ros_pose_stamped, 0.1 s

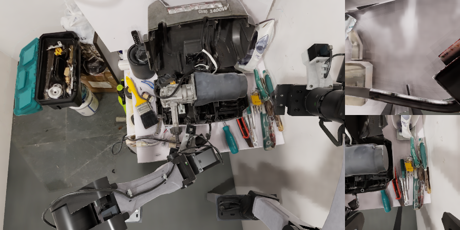R 280 -275 308, 48 1 -88, -1 -100 -2, 92. L 183 -23 17, 39 -6 -92, -21 -98 -2, 17. Camera 79 28 817, 30 -1 -96, -2 -100 1
right_pose: {position: {x: 0.2800, y: -0.2751, z: 0.3077}, orientation: {x: -0.968, y: 0.006, z: -0.250, w: 0.008}}
right_gripper: {position: 0.0920}
left_pose: {position: {x: 0.1833, y: -0.0228, z: 0.0167}, orientation: {x: 0.974, y: -0.107, z: 0.200, w: 0.011}}
left_gripper: {position: 0.0175}

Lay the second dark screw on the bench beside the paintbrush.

right_pose: {position: {x: 0.2799, y: -0.2750, z: 0.3079}, orientation: {x: -0.968, y: 0.006, z: -0.250, w: 0.008}}
left_pose: {position: {x: 0.1862, y: -0.0272, z: 0.0127}, orientation: {x: 0.973, y: -0.113, z: 0.200, w: 0.018}}
left_gripper: {position: 0.0165}
